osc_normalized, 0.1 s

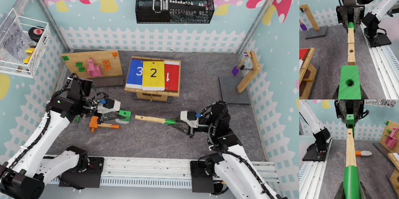R 139 -97 232, 9 99 -12, 99 -8 9, 18. L 154 96 266, -2 -92 -38, -99 8 -13, 20. Camera -139 -19 922, 48 2 -87, 4 -100 0

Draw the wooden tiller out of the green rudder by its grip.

[0.000, -0.001, 0.003, 0.000, 0.000, 0.000, 1.00, 0.002, 0.001, 0.003, 0.000, 0.000, 0.000, 1.00]
